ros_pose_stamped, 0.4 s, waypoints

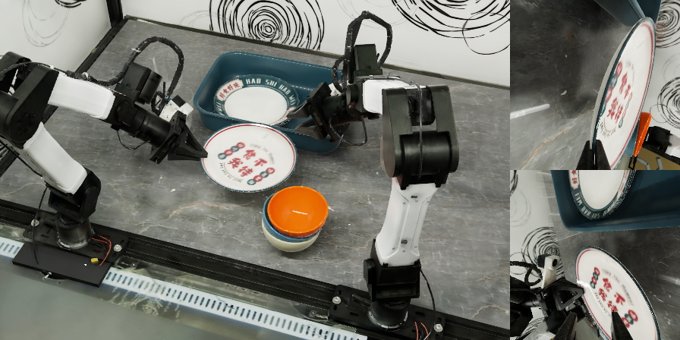R 298 -51 161, 15 79 -60, -13 -58 -80, 27. L 215 127 93, 23 -78 -57, 11 -56 82, 3. Camera -765 -302 1089, 68 22 -70, 31 -95 0
right_pose: {position: {x: 0.2977, y: -0.0507, z: 0.1609}, orientation: {x: -0.888, y: 0.093, z: -0.037, w: 0.448}}
right_gripper: {position: 0.0272}
left_pose: {position: {x: 0.2149, y: 0.1273, z: 0.0928}, orientation: {x: 0.881, y: 0.105, z: 0.079, w: 0.455}}
left_gripper: {position: 0.0031}

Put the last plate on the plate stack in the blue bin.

right_pose: {position: {x: 0.2925, y: -0.0495, z: 0.1717}, orientation: {x: -0.886, y: 0.093, z: -0.039, w: 0.453}}
right_gripper: {position: 0.0280}
left_pose: {position: {x: 0.2299, y: 0.1414, z: 0.1353}, orientation: {x: 0.881, y: 0.115, z: 0.056, w: 0.455}}
left_gripper: {position: 0.0000}
